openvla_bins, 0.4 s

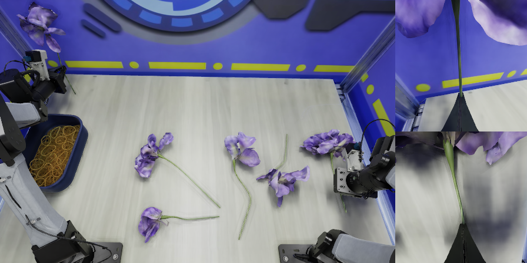R 428 167 696, 4 35 94, 98 18 -10, 2. L -474 -221 810, 24 -75 61, 97 17 -17, 0. Camera 702, 0 -50 -87

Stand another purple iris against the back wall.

128 116 110 135 131 126 0 128 128 127 128 131 129 0
